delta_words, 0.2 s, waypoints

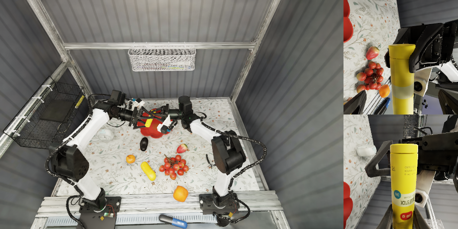R -104 620 503, -99 8 8, -8 -100 0, 25. L -125 619 457, 91 42 -2, 41 -90 -13, 96. Camera 893, 0 78 63, 100 1 0

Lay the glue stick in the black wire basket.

R right 0 close 25 L down 4 near 3 tipnear 1 open 1
